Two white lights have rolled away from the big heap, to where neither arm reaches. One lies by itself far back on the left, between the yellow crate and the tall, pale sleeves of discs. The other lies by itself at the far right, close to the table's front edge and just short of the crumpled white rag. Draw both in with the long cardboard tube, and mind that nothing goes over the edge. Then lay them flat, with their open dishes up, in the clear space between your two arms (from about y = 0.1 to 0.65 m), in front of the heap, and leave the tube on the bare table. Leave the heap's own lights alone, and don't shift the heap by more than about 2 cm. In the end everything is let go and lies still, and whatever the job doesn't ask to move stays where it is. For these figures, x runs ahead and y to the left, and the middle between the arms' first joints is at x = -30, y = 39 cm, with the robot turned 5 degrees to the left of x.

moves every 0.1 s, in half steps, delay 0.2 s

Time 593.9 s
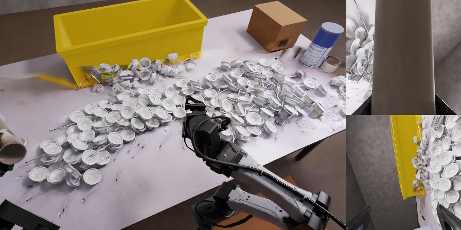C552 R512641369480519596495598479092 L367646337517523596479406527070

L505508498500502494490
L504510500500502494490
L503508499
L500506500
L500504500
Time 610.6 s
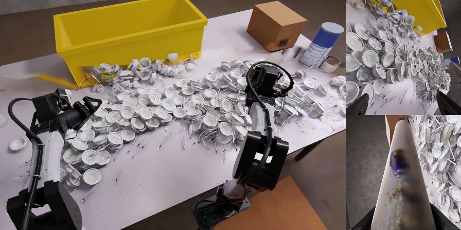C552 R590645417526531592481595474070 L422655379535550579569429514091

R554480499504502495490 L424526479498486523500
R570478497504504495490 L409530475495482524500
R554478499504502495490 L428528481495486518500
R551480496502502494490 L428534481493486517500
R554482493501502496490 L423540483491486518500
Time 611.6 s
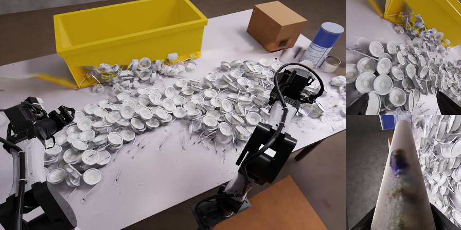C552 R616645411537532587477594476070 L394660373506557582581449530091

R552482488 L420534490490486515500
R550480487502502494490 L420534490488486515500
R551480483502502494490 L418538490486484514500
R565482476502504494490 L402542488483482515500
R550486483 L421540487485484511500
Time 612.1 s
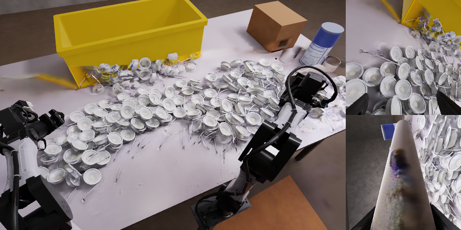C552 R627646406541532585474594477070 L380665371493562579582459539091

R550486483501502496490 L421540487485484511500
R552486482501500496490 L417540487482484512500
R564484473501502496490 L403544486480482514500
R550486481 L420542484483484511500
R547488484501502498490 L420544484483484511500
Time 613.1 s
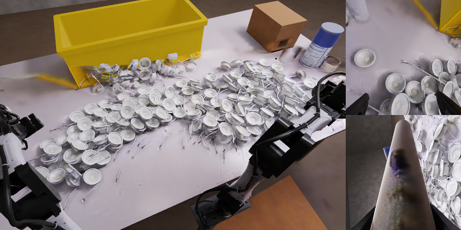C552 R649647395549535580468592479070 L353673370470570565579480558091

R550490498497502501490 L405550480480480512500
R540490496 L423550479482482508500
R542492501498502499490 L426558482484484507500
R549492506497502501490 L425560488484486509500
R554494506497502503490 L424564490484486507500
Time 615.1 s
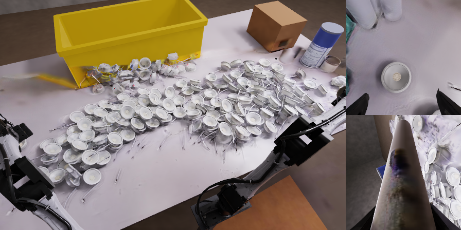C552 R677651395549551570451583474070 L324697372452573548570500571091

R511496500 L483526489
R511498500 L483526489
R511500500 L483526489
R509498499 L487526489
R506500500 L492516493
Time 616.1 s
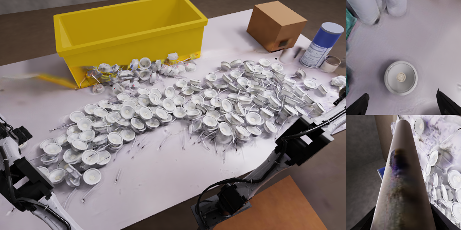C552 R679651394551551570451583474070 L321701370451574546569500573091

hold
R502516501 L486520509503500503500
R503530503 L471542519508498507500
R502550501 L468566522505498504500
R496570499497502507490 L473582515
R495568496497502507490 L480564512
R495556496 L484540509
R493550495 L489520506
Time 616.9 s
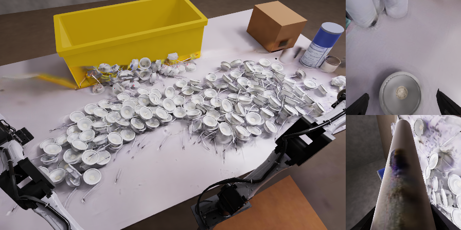C552 R681657395552549570453585475070 L316710375448571549569500573091

R491550495 L492516505
R486550492 L497516501
R479544488 L501518496
R469542481498502506490 L502514494499498497460
R458540475496502509490 L502510494499498497460
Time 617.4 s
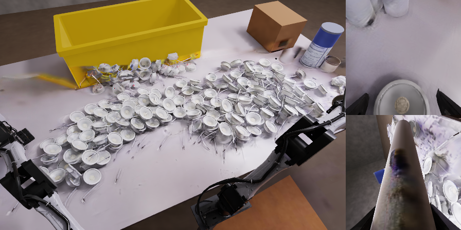C552 R682666396553548570454585476070 L314714377448570549569500573091

R443536469495502513490 L502512494497498497460
R435532464494500515490 L505514493497500497460
R427528461494500515490 L504512495499500497460
R423528460494500515490 L504512495499500497460
R425530460494500515490 L514486486
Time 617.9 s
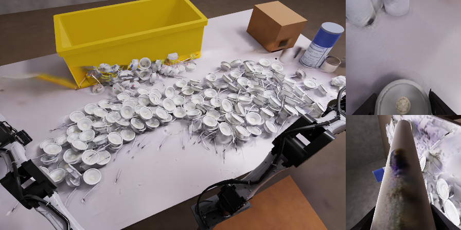C552 R676668392553547570455586476070 L313714377447569549568501573069

R427532461494502515490 L525458475
R439534468496502516490 L527450474
R439536468495500518490 L524424477
R436536467495500518490 L526398478
R439536468495500518490 L519390484507500505490
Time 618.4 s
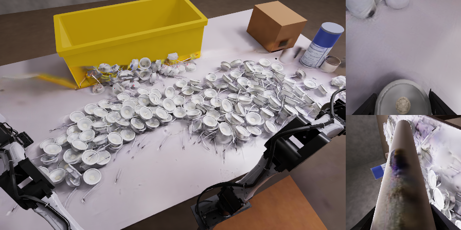C552 R666667387553548570455586475070 L317714373450573547568501573069

R435538468495500518490 L518370486508500507490
R431542467495500518490 L522368483508500507490
R435542468495500518490 L520386482508500507490
R434544470495500519490 L528388483508502507490
R431546469495500519490 L538392478506504507490
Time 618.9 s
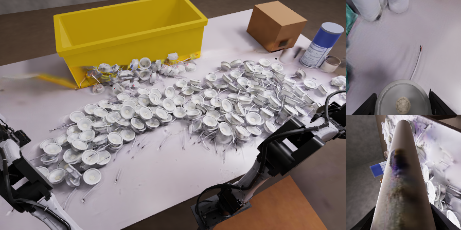C552 R659667382552549570454585474070 L322701368450574546568500573069

R434546470495500519490 L537402482506504507490
R434548470495498519490 L550404487508508507490
R432550470495498519490 L567412487506512507490
R432552471495498519490 L574422492506514507490
R430552471495498519490 L580428499508518507490
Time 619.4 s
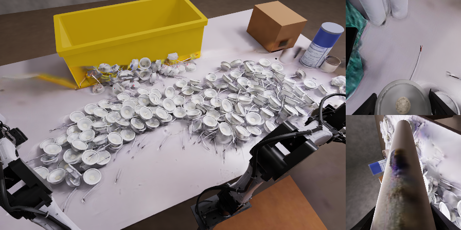C552 R652666378552550569454585473070 L328690362450574546568501573069

R430554471495496519490 L591436508510522508490
R428556470494496521490 L601446511508524507490
R427556472496496522490 L603452512509526505490
R427558472496496522490 L603454510509526505490
R427560472496496522490 L601458509509526505490
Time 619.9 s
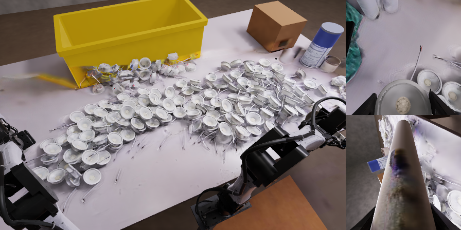C552 R644666374551550570455585473070 L343686358453574549573501568069

R427560472496496522490 L603460510509526505490
R425562471494496521490 L603462510509528505490
R425562471493496523490 L601462509509526505490
R425564471493496523490 L602464507509526505490
R427562474495496524490 L605464506509526505490
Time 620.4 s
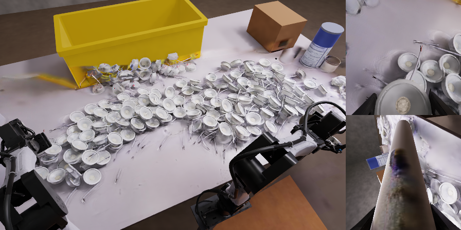C552 R636666370551550570455585472070 L361685356460574554581501559069

R427564474495496524490 L603466506509526504490
R427564474495496524490 L601466505509526504490
R425566473495496524490 L601468505509526504490
R425568473493496523490 L601470505509526504490
R430568475493496523490 L601472505509526504490
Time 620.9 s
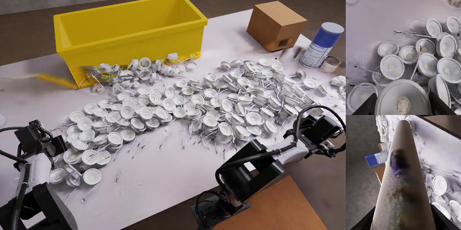C552 R629666366550550571456585471070 L379684354467574559588501548069

R434568477492496525490 L602474503509526504490
R438568478492494525490 L601474500509524504490
R438568478494496526490 L601474500509524504490
R438568478495496524490 L600474498507522503490
R439568481494496526490 L596476496508520501490
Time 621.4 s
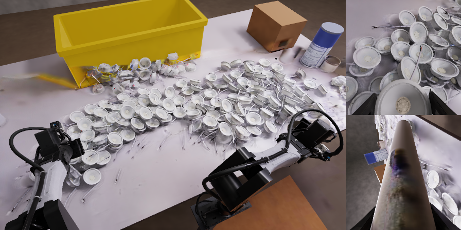C552 R622666363549550571456585471070 L398684353475573563593501535069

R446554483495496524490 L597480495508520501490
R454540486495498524490 L595484492506518500490
R458530488496498522490 L594486491504518500490
R463516490496498520490 L592484489504516500490
R469506492497498518490 L593486487504516500490
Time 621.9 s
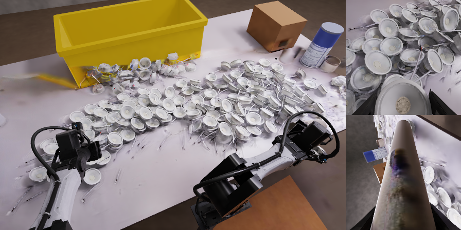C552 R617666361548551572456585470070 L417683352485572567598501521069

R471498493501498515490 L593488487504514500490
R474490496502498511490 L590492488504514500490
R474482494503498510490 L590498488504514500490
R477472498503500508490 L587498486504514500490
R476460495506498502490 L587502491505514498490
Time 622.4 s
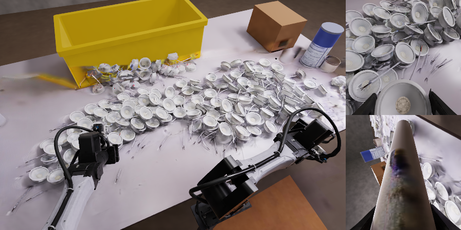C552 R615663360546554571453582468070 L436683350494572569600501508069

R474450494506498496490 L586504495507512498490
R474446496505496491490 L577506495507512498490
R471438493505492481490 L575516495505510498490
R464436488502490473490 L574526497503510497490
R465452491501490475490 L560526495501508498490
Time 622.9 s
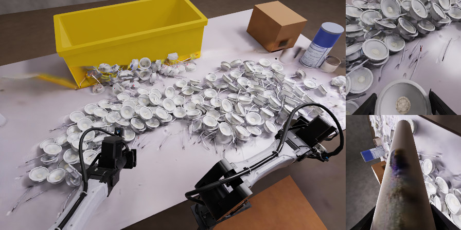C552 R612657358545554571451581468070 L453686349502572570600501497070

R469454490500490472490 L553530495501508498490
R472460489497490473490 L551528501503508499490
R472462489497490473490 L552532499503508499490
R478472491497492480490 L536522497
R481474493498492482490 L531518497501504498490
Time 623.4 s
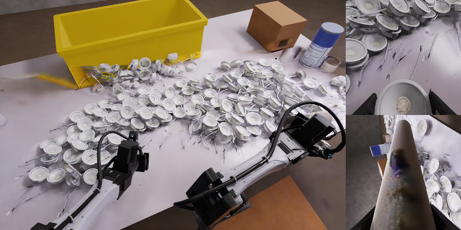C552 R608649356549547573464588467070 L464692349507571570599501489070

R483478493498492484490 L530512501
R481478493498492484490 L531516497503504499490
R481476493500492483490 L527514496
R481476493501494486490 L525512497503504499490
R482478495501494487490 L524508499
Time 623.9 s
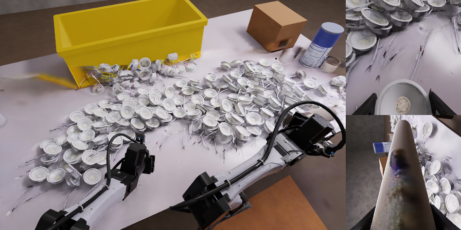C552 R607646355551545574473589464070 L469697349509571569599501487070

R482480495501492487490 L522508498501504498490
R482480495501492487490 L525508497
R482482495501494487490 L522506498503504499490
R482484497501494492490 L518500498
R484488498502494494490 L512498496
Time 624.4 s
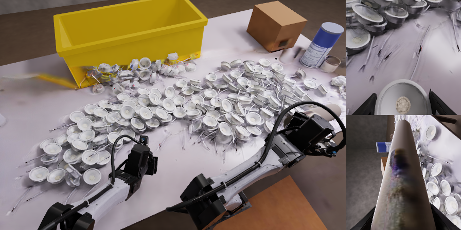C552 R606644354553542574478591464070 L472700349510572569599501485070

R485490501502494494490 L512496496
R487490501502494494490 L512496496
R485490501502494494490 L512496496
R487492501501496496490 L509496499
R491496501 L504496500
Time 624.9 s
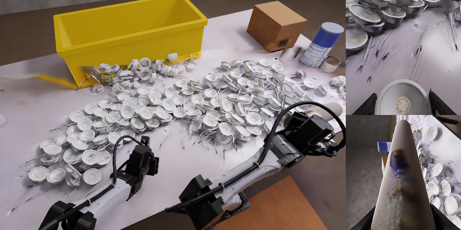C552 R606643353553541574480591464070 L473700349510571569599501485070

R497502501 L502496501
R499504502
R499504502
R499504502
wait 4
L502496501
hold
R484508519495486496490 L502518501
R466512538491470490490 L502540501
R452514552489460483490 L499562497
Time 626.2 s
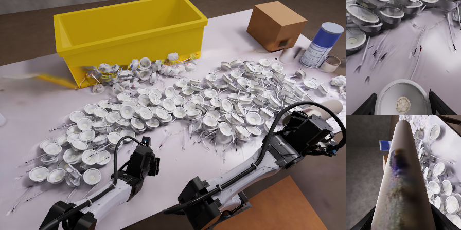C552 R604641354552540576483592464070 L474700349511570570599500484070

R447518559490454481490 L495580492490500505490
R445520560491452479490 L495568492490500505490
R445528560488452480490 L496552494492500503490
R443530559489452479490 L498542495
R443528557492452477490 L498538495
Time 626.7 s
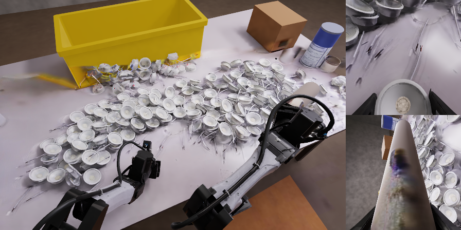C552 R595642364536539585503590457070 L474708349511569571599500484070

R443528557492452476490 L496532494495500502490
R442530557493452478490 L496524494
R439530553494452476490 L498520495495500502524
R436530550496452477490 L497518497495500502524
R429530545499452476490 L497518497495500502520
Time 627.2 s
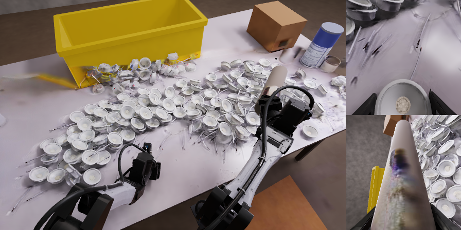C552 R583645376514539591529586458070 L474712349512569571599500484071

R424530541499452476490 L497518497
R417532532499452476490 L497514497
R414532529500452477490 L498506499
R410532521501454475490 L498476499
R408534516502454477490 L498448499
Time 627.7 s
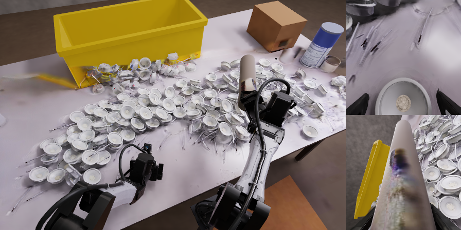C552 R568648384492539592554579471070 L474714349511571570599500484091

R432530508500466483490 L504436506
R435530503502468484490 L508408524513500494500
R428530502502468484490 L502406522511498494500
R432530499501470486490 L500414517510498495500
R429528496504472484490 L495404519511498494500
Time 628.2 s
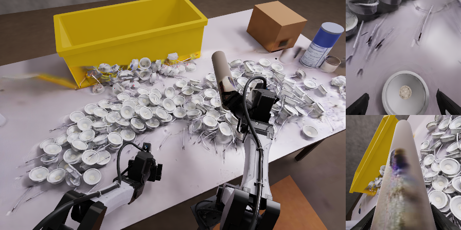C552 R552651387473540588569572489070 L473709346509574566599502484091

R427528495507472483490 L483400515510496495500
R428528493504474484490 L481400516510494495500
R435524492506476485490 L475394516513494494500
R436520492508476486490 L467394513510494495500
R435524492508476486490 L460390508510492495500
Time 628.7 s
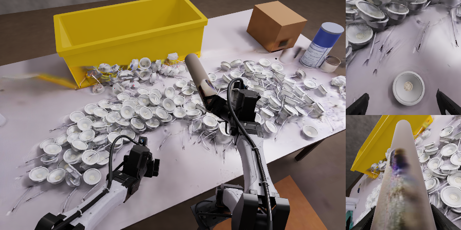C552 R536654387458541581576565507070 L470696345508574567599502486091

R453522493504482489490 L473406513510496495500
R453526493504484489490 L472408511510496495500
R449528493505482487490 L466410504508496497500
R435532490505476487490 L459396501510494497500
R453530493502482488490 L470406506512498496500
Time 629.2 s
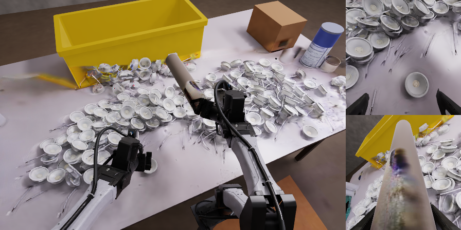C552 R523655385449539577578558523070 L463683345503575567600502493091

R454532491502484488490 L470408506512498496500
R449532487504482489490 L464410499507496498500
R438534482507476488490 L458398499509494499500
R456532487504482491490 L469408503511498498500
R457532483504482489490 L468408500511498498500
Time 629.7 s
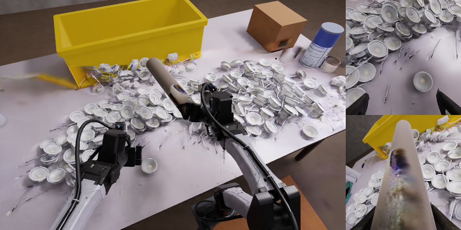C552 R511657382440539570577551538070 L455670343499575566600502499091

R450530479506480490490 L464410494507498498500
R439532474507476488490 L457398494510496497500
R456532481504482491490 L468414498511498498500
R459532478504484491490 L469418497509498499500
R453532473506482490490 L465416491504498500500
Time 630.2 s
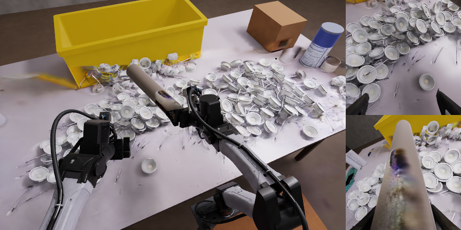C552 R499659378432539562573544553070 L447656343496574567600501505091

R441534464508476490490 L456402492507496498500
R458532475505482491490 L469422497509498499500
R461534472505482491490 L472426495507498498500
R455532466508480490490 L467424491504498500500
R445534455508476490490 L456410492506496500500
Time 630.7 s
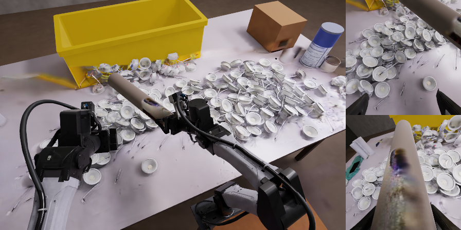C552 R489662372425539554566538565070 L440643341493573568600501510091

R461532468505482491490 L470426495506500500500
R463532468505482491490 L470426495506500500500
R459532463507482492490 L467426491504498500500
R446534451510476491490 L459412490506496500500
R463534462505482491490 L471428491508500501500
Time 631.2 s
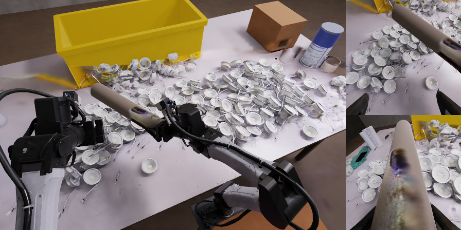C552 R479664365419539544557530577070 L431631340489574566599501515091

R461534463507482492490 L487454495508502501500
R455534457509480493490 L500478496504504500500
R446536447509474493490 L502486494
R447540443510472491490 L500486494
R447540443511474494490 L501484492
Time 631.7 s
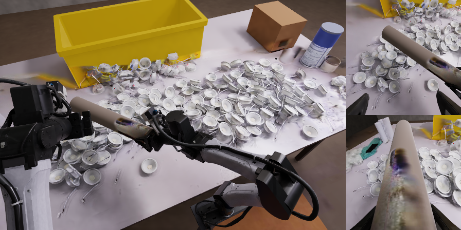C552 R467666355414538533543522587070 L427622339487573567598501518091

R448538441511474494490 L501484492
R451538438511474494490 L500486494
R454540437511472494490 L500490496
R452536436510472495490 L501494498
R470530456506482496490 L501496498
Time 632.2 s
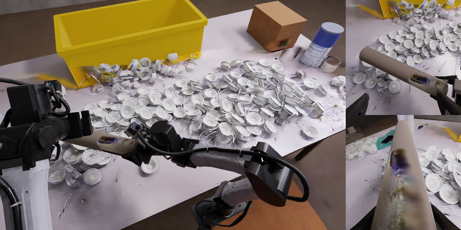C552 R455671342409539518525513596070 L427621339488572568599500517091

R471528452505480498490
R465522446506478502490
R458528430506472500490
R470530443503478497490
R472526444503478499490
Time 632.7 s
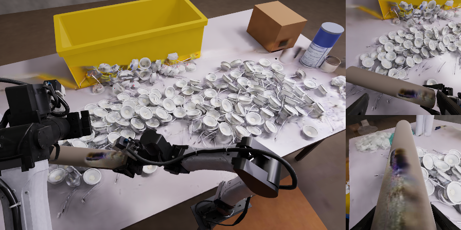C552 R447675331408538506509507599070 L427620339488572568599500516091

R466518438505476504490
R461522423505470504490
R472520440502476501490
R472524444502476501490
R467522442502476505490
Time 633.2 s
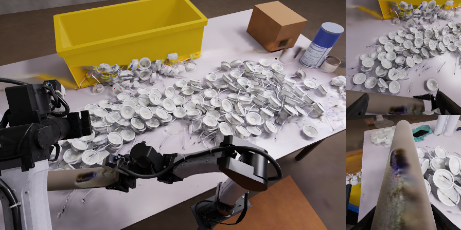C552 R441681318408539492493503600070 L427620339488572568599500516091

R462526432502472505490
R469536436501474503490
R475540449501478503490
R483546467500484504490
R488552476499488502490
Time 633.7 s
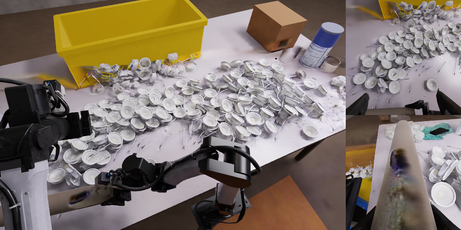C552 R435689307410539479478501598070 L427620339488572569599500516091

R496562483498492499490
R505572482495492496490
R511574483496492494490
R515574482495492492490
R517566485495492492490
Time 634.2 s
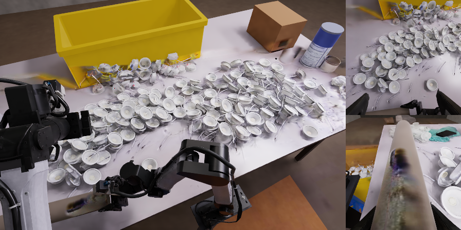C552 R431697304410536476473498596070 L427620339488572569599500516091

R517546485496494494490
R517540485496494494490
R516536487496494494490
R514540486496494494490
R516540487496496494490
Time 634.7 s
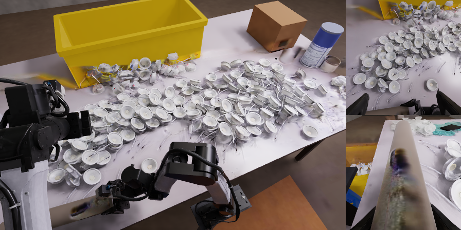C552 R432705303411537474472498596070 L427620339488572569599500516091

R515538489496496494490
R516538487496496494490
R515536489496496494490
R515530489496496494490
R517524489496496494490
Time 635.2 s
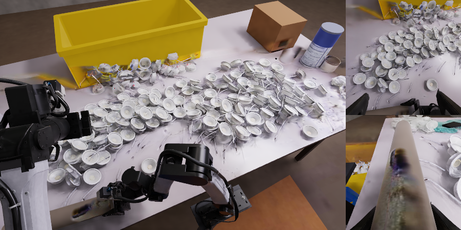C552 R432709303411537474471498596070 L427620339488572569599500516091

R515518489495496496490
R514518491495496496490
R515518489495496496490
R517520489496496494490
R514516491496496494490
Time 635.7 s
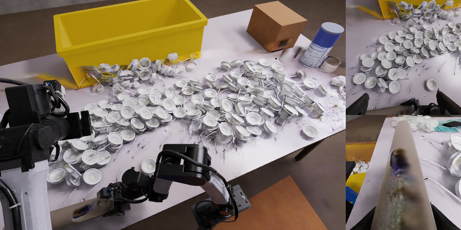C552 R432710302411537473471498596070 L427620339488572568599500516091

R509510493
R503506497
R503504499
hold
hold
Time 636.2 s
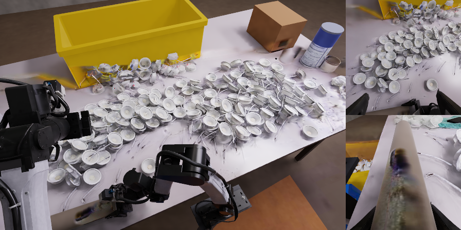C552 R433712301412538471469500595070 L427620339488572568599500516091

R502502501500500500523
R500502500500500500523
R502502501498500499519
R501504503
R501504503
